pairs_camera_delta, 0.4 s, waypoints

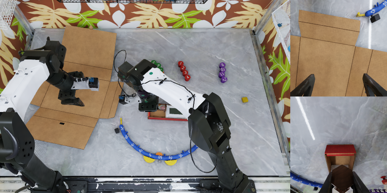R 29 39 842, 20 42 89, 6 -91 41, 32. L -239 -6 808, 33 40 86, -3 91 -41, 75. Camera 854, 0 -41 -91

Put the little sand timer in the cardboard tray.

R: position x=+2 y=+11 z=+17 rotation rx=-0.6 ry=+2.4 rz=-1.2 grip=-32 | L: position x=+0 y=+0 z=+0 grip=+1
